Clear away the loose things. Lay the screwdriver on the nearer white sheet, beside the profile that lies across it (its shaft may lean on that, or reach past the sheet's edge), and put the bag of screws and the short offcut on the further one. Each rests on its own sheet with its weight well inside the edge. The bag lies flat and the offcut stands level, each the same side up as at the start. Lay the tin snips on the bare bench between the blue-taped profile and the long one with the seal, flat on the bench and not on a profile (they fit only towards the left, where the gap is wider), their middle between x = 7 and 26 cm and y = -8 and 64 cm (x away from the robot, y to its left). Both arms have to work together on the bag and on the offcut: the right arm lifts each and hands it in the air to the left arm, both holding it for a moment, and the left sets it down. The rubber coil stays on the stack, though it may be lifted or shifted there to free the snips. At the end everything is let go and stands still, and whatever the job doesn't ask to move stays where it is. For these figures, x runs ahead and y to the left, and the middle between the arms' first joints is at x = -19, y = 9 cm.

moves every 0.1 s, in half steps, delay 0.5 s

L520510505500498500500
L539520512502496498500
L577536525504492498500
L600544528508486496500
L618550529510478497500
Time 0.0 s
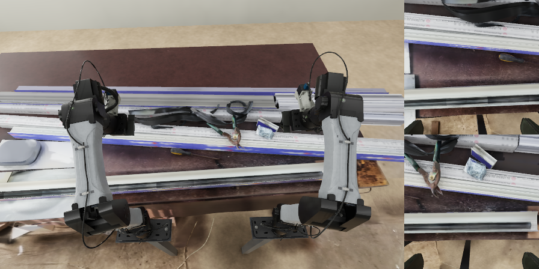C556 R580650358496589545600502504092 L427650357499589545600501502092

L616552529510472495500
L614554533510468497500
L612558539508466496500
L614568543506466496500
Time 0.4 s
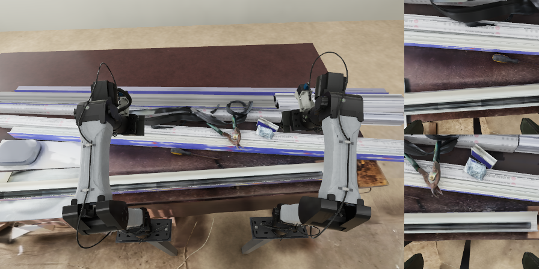C556 R580650358496589545600502504092 L440658362501589545600499498092

L613570545508466496500
L615566545510468499500
L615564545510468499500
L619556549514470497500
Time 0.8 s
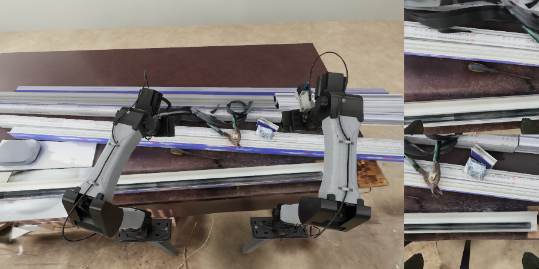C556 R580650358496589545600502504092 L464667367501587549600497503092

L627540560520472493500
L631532562522472493500
L633534560520474493500
L637538560520476493500
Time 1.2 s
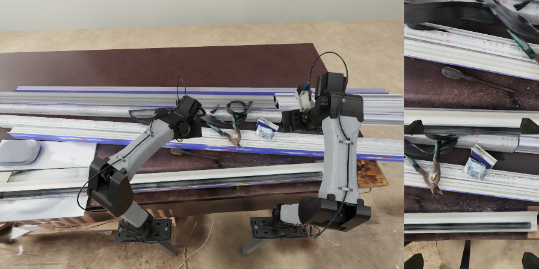C556 R580650358496589545600502504092 L485683372495587548599498513092

L637538558520476493500
L631538556518478495500
L627540554518478495500
L602528544518482493500
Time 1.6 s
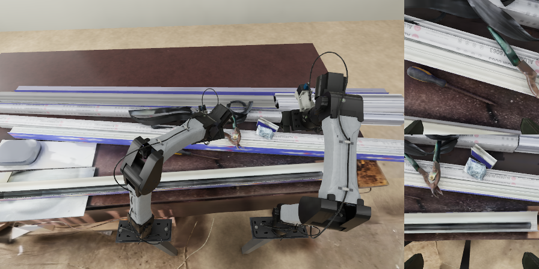C556 R580650358496589545600502504092 L507695380491585552598497522092

L578516537518484493500
L543496523514488495500
L523482519514492495500
L509480513512494497500
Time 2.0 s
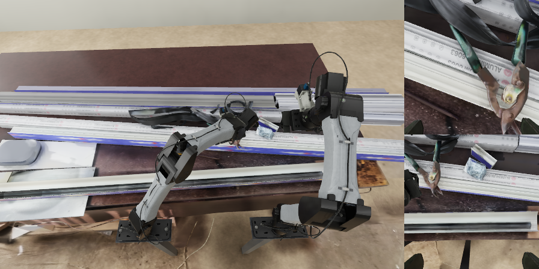C556 R580650358496589545600502504092 L530706388486583554595496530092

L505480510510496499500
L504488506508498500500
L504494504506498500500
L504496504
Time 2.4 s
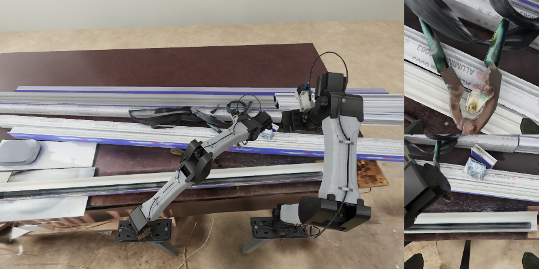C556 R580650358496589545600502504092 L539710391485581557594493535092

L506498502
hold
hold
hold
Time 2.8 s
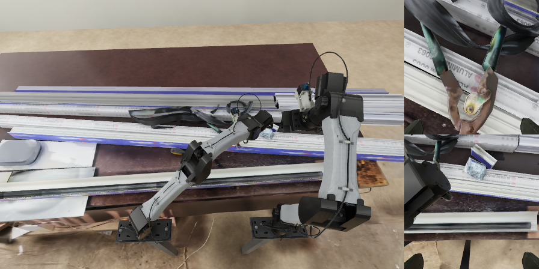C556 R580650358496589545600502504092 L539708392485580558593492536092

hold
hold
hold
hold
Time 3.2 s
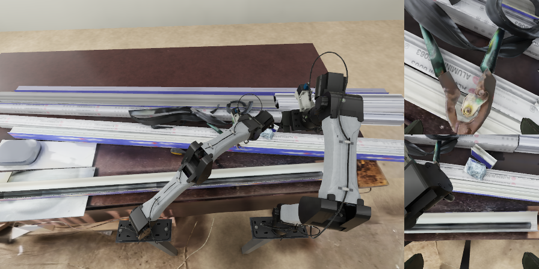C556 R580650358496589545600502504092 L540708392485579560593491536092

hold
L500520502498500502500
L500540502498502504500
L500568502494502506500
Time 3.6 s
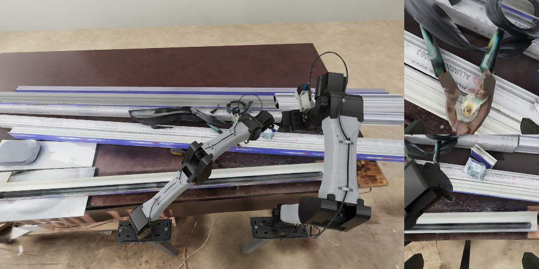C556 R580650358496589545600502504092 L540708392485579560593491536092

L496590500491502509500
L494592498489502511500
L492590496487502511500
L494568496491502509500
L498540500494502504500
L502510504
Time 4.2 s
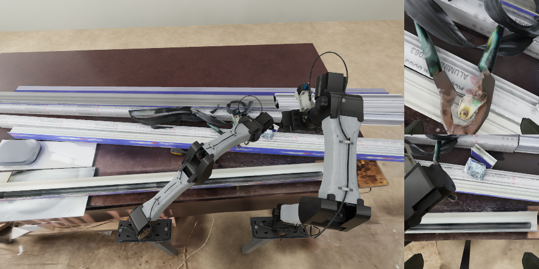C556 R580650358496589545600502504092 L541713393485579560593491536092

L504498504
L502498502
hold
hold
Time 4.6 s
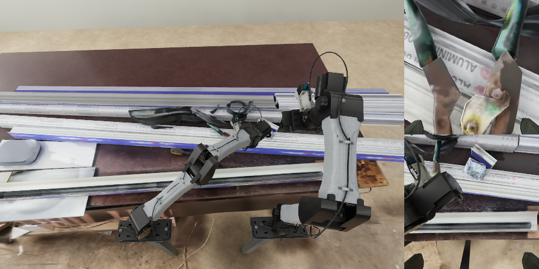C556 R580650358496589545600502504092 L540727392479581555593499536092

R500500500500500500490 L500502502498500498460
R500500500500500500490 L500502502498500500460
R500500500500500500495 L500502500498502500460
L502500500498502498460
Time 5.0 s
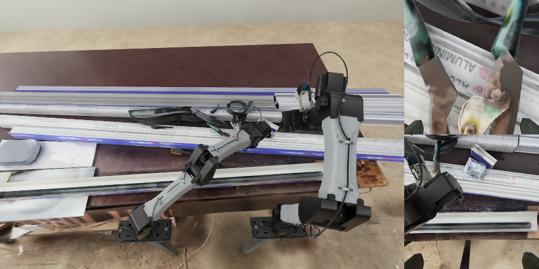C556 R580650358496589545600502504092 L540727392480580556593498536092

L502502498498502498460
L502502498498502500460
L501476490494502494490
L501452486493502490490
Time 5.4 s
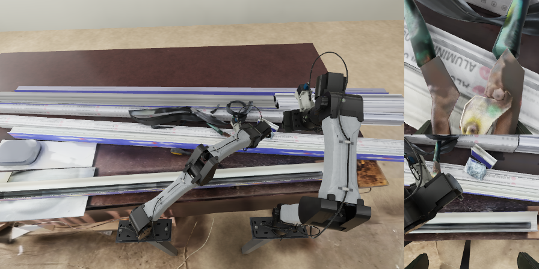C556 R580650358496589545600502504083 L540727392480581556593499536070

L517444453489504489490
L535436424489504487490
L525424419495500488490
L517418411499500488490
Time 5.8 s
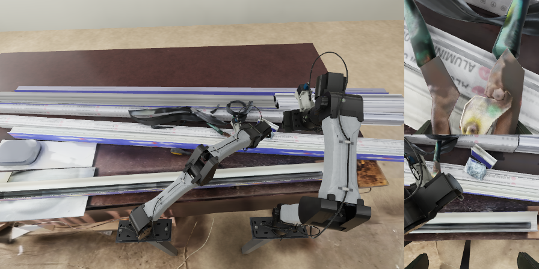C556 R580650358496589545600502504083 L540727392480580556593498536070

L495404422505498488490
L465382452513490485490
L419386483519478487490
L385392505523466487490
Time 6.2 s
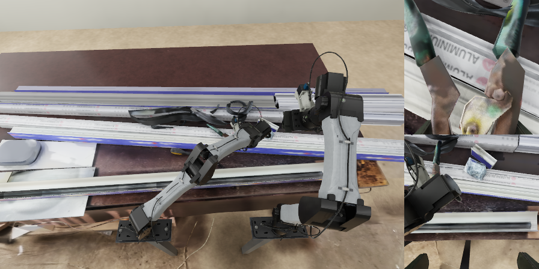C556 R580650358496589545600502504083 L540724387481584551594500535070

R501514510496512502500 L355406517525456491490
R503526520492526502500 L334420522524450495490
R505556542484552505500 L326430524524446497490
R511578557477576509500 L326432524526444500490
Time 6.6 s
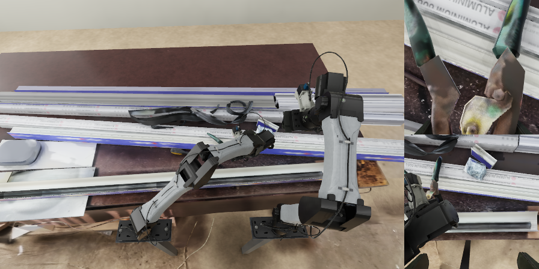C556 R580650358496589545600502504083 L536721371482587545594502533070

R516592565471594510500 L328432526528444502490
R518596567471606510500 L328434526528446504490
R518590571475610511500 L326438526528448506490
R517576577483612511500 L324442523526450508490
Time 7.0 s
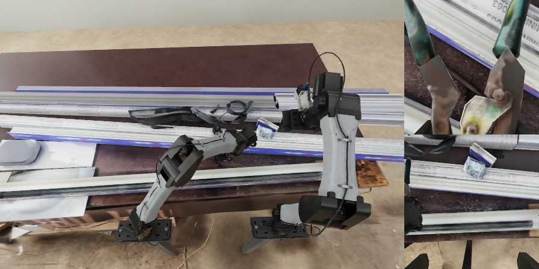C556 R579653361499591542600503496083 L511718369473588540586503551070

R515568579489612513500 L322444521525452510490
R511570577491612517500 L323446519523454511490
R509574577493612522500 L323450517521458513490
R505576576496612528500 L321456515519460515490
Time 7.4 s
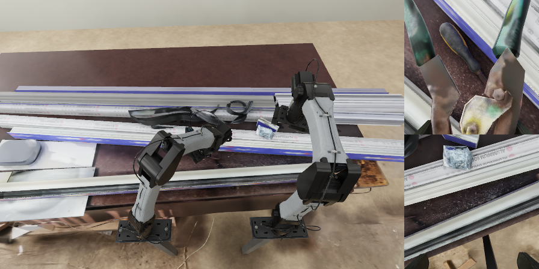C556 R581672371508598518588502453083 L484716370462587532569504573070

R505578578500612532500 L321470511517462517490
R501578580502610534500 L321480507513464519490
R497576586506608534500 L327496504509468521490
R495576584508608537500 L334508502507470520490
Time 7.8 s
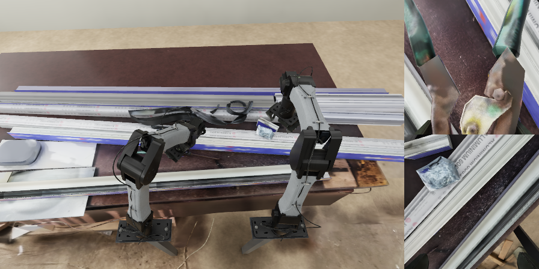C556 R582687384507600504552500415083 L457715370455586522547502588070

R496558570506592532500 L364512500503476522490
R495542554504574528500 L392518493497482522490
R496518536503548518500 L434508490495490520490
R496502526503528510500 L460492494497496518490
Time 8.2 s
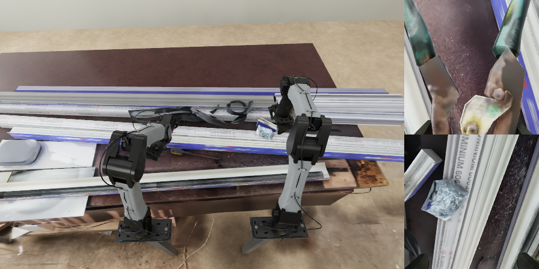C556 R584703395494600501502501400083 L430719372451586515526498597070

R497494518504516506500 L472478498501498518490
R501494518504510504500 L472478498503496518490
R501496516504508502500 L472478498503496518490
R503496516504506502500 L472476496501496518490
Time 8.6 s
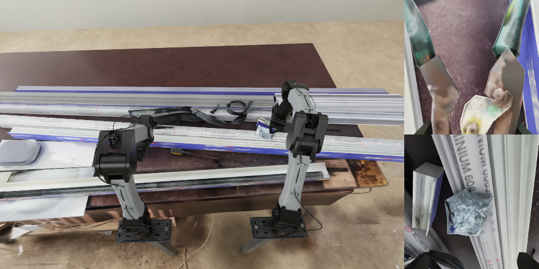C556 R584712402484599506466501406083 L415723372448585510515497599070

R503498512 L474476498503496516490
R502498508 L478478501503496514490
R502500504 L484482501503496512490
L490484501504498508490
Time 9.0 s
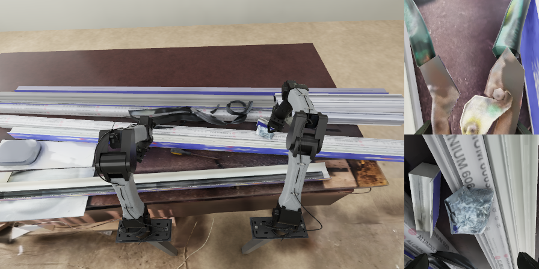C556 R583712403482598508459500409083 L414725372448585510516499599070

L496488502
L500492504
L502494504
L502494504
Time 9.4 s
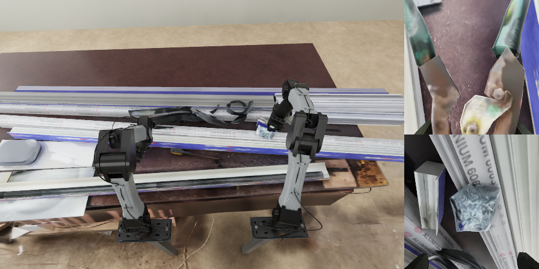C556 R583712404481598509457500410083 L412723371443582509515500599070

L502494504
L502494502
L502496502
hold
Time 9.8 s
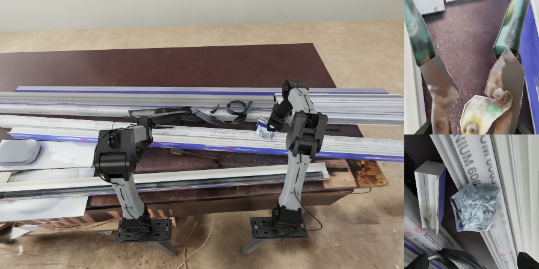C556 R583712404481598509457500410083 L411723371441580508515500599070

hold
hold
hold
R500520498 L502520500
R500540496 L502536498
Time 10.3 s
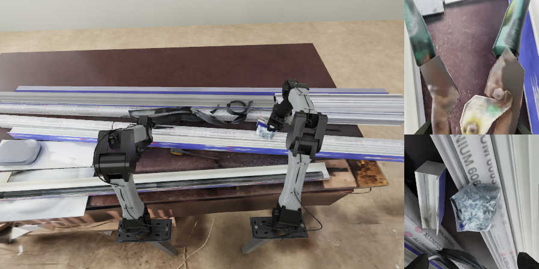C556 R583712404481598509457500410083 L411722372441580509515499599070

R497570486 L500564494
R496592472490500501500 L501590488492500498490
R494590470488500501500 L501602484486500497490
R494582470488500503500 L501604476482500497490
R496562474490500501500 L501582480486500497490
R495548476492500502500 L501564484488500497490
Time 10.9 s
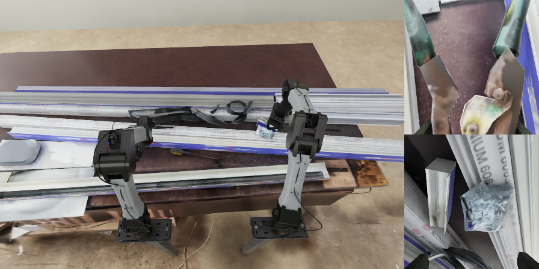C556 R584715407482597514457505410083 L411723373441579514515493599070

R495532478492500502500 L501546482488500497490
R495522478492500502500 L501538484490500497490
R495518478492500502500 L501534484490500497490
R495516478492500502500 L501534482490500497490
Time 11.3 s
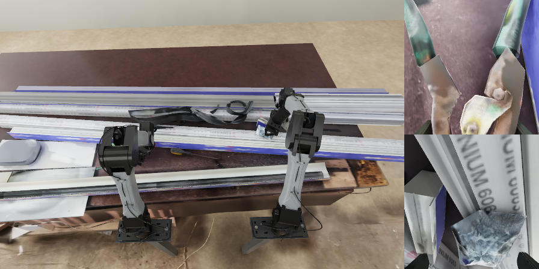C556 R584727406482598513457504410083 L411735373441580513515495599070

R495516478492500502500 L501534482488500497490
R495516478492500502500 L501534482488500497490
R497514482494500502500 L501528486490500497490
R497508488 L500514492
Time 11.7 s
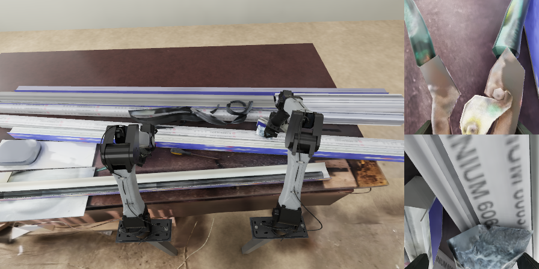C556 R584729406482598513457504410083 L411736374441580513515494599070

R498504494 L500506496
hold
hold
hold
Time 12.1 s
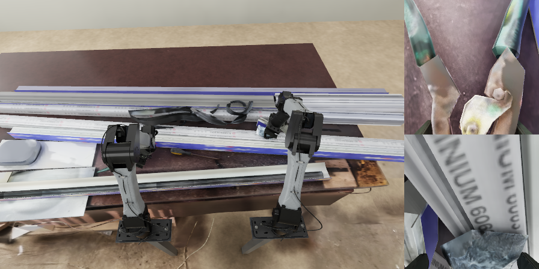C556 R584730404482598510457501410083 L411740372441580510515498599070

R500500500500500500494 L500500500500502500523
R500498500500500500494 L500500500500500500523
R500498500500500500488 L500500500500500500519
R500498500500500500488 L504504500
R500498502500500500488 L506504500
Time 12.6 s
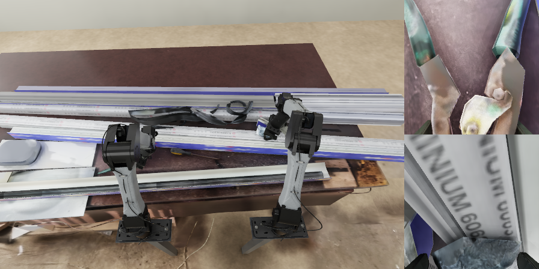C556 R583731404481598509457500410083 L411740371442581510514499599070

R502498504502500498488 L506504500
R502498506502500498488 L506504500
R504498506502500498488 L506504500
R504498506502500498494 L504504500
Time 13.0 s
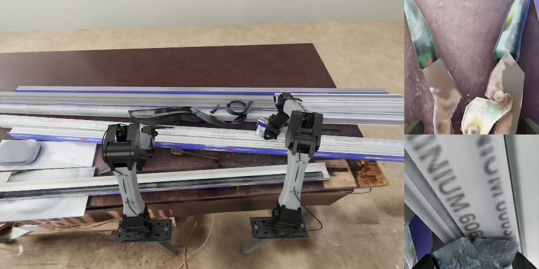C556 R583731403481598508457499410068 L410740371440580509514499599091

R502498506502500498494 L506504500
R502498506502500498494 L504504500
R502498506502500498504
R502498506
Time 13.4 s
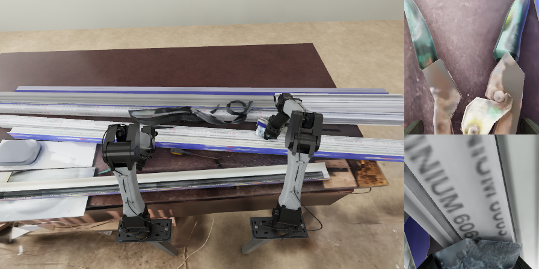C556 R583731403480598508457499410065 L410740371440580509514499599091

R502498506
R502498506
R502498506
R502498506
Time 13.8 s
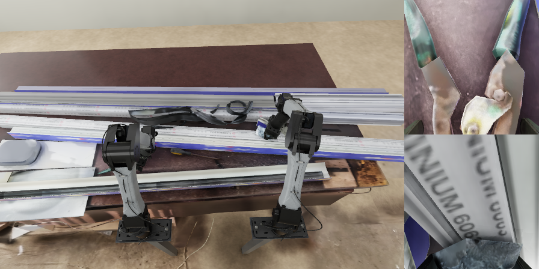C556 R583731403480598508457499410065 L411740371441580510514499599091

R502498504
R502498504
R502498504
R502498504
R504498504
R504498504
R502480504 L499462514506500500500
R502462504 L498422530514500501500
R500424504 L512384537516504501500
R496390500 L525352546522506501500
R471388486500492502500 L538372526518520503500
R449390483506484502500 L550402499510536505500
R400410468508470502500 L559438480501560510500
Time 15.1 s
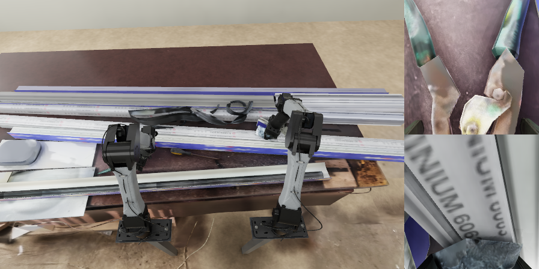C556 R583731403481598509457500410065 L411739370442581508514500599091

R359430453506456504500 L564462472495578514500
R332454432500446506500 L569468486495592516500
R328472426498442506500 L573468492495598518500
R334478424496442506500 L578468495497604518500
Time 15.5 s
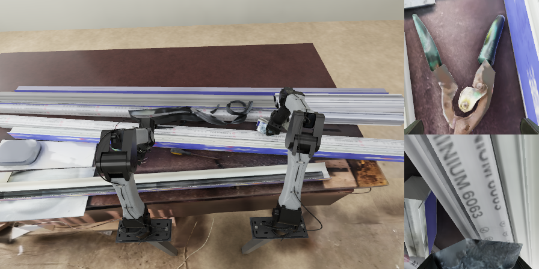C556 R583721403482598506457498410066 L415721373442580518521493597091

R338474424498442506500 L587470493499608518500
R338470426498442506500 L593470492501610518500
R338470426498442506500 L599472492503612516500
R340470428498442504500 L603472490507614514500
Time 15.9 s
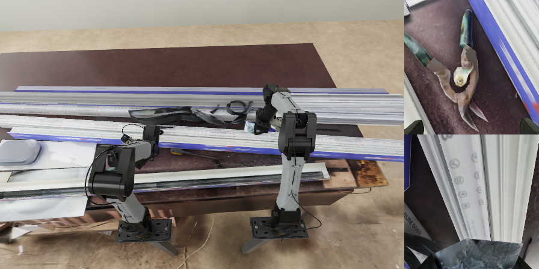C556 R559715398482598504481501402066 L425717369450575542558493581091

R340470434498444504500 L607470490509616511500
R343480440498444504500 L609470489512616507500
R351498439492446502500 L609466489514618503500
R385504445490454501500 L611466487516618499500
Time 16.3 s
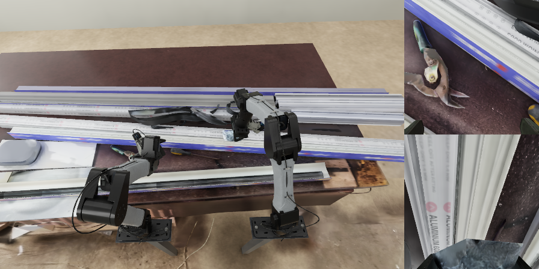C556 R531716389482598498512500401066 L436713367472571565590496543091

R413500455492464502500 L613462483518618497500
R454492467494478502500 L615458479520618493500
R481488479494488502500 L613450485523618491500
R499488480492492502500 L596442496525600489500
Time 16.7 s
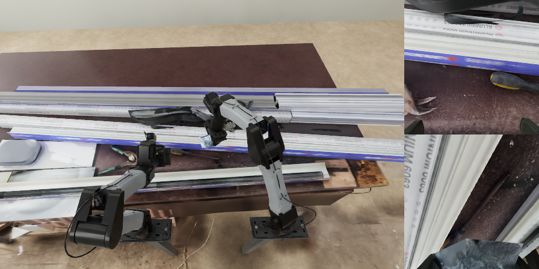C556 R503713381482598495541502409066 L449711366507569572600498492091

R503492480490494501500 L580440499527584488500
R503494478490494501500 L552448501525556489500
R503494478490496501500 L532456506521534491500
R501494486494496502500 L520462507516520493500
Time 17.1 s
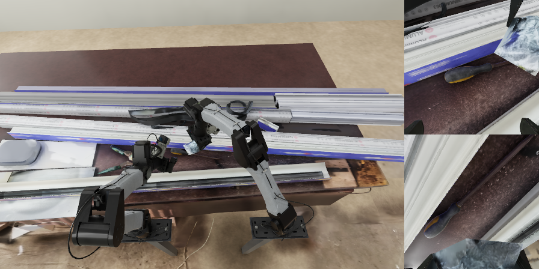C556 R492714378483598493553503415066 L463711362546568558581495442091

R499494490 L513466511512512495500
R498494494 L511468513510510495500
R498494498 L509470513508508494500
R498496498 L507476510506506494500
